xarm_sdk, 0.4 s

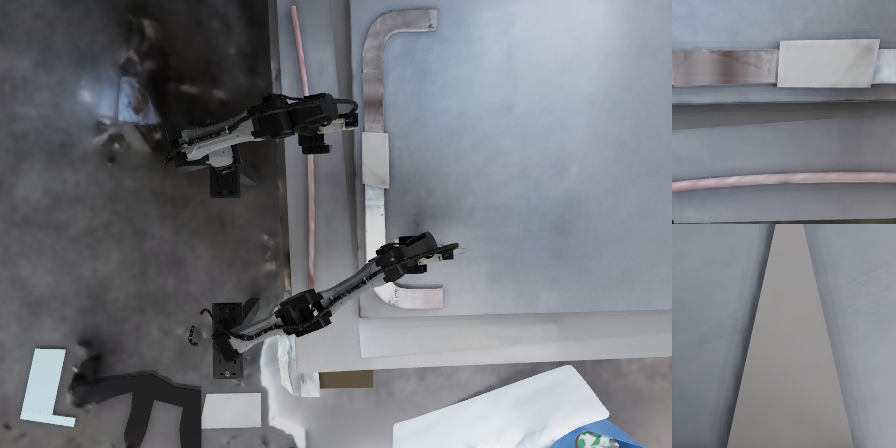R 542 -15 33, 50 2 -87, 3 -100 0, 55. L 281 298 308, 48 2 -88, 1 -100 -2, 93. Camera 240 68 2000, 3 0 -100, 100 -2 3
right.set_servo_cartesian([542.1, -15.4, 32.7, -179.9, -29.8, 1.9])
right.set_gripper_position(499)
left.set_servo_cartesian([280.6, 298.3, 307.9, -179.0, -28.7, -0.1])
left.set_gripper_position(845)

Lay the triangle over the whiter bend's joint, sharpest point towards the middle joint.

right.set_servo_cartesian([536.3, -17.3, 52.1, -180.8, -28.2, 2.9])
right.set_gripper_position(463)
left.set_servo_cartesian([280.8, 298.4, 307.8, -179.0, -28.7, -0.1])
left.set_gripper_position(843)
